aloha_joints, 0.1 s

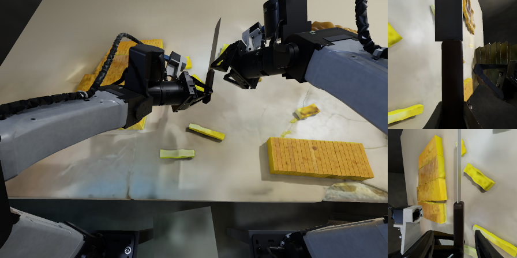R joints 13 97 78 -30 -28 41, 419 -75 189, 46 59 -67, -11 -71 -70, 51. L joints -24 101 59 7 38 -53, 379 -36 149, 34 -83 -44, -8 -49 87, 24. Camera 64 -7 557, 45 1 -89, 0 -100 -1
[-0.421, 1.755, 1.035, 0.128, 0.666, -0.918, 0.26, 0.221, 1.688, 1.353, -0.526, -0.491, 0.710, 0.55]

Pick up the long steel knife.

[-0.423, 1.735, 1.053, 0.096, 0.672, -0.902, 0.00, 0.299, 1.744, 1.504, -0.752, -0.272, 0.683, 0.55]
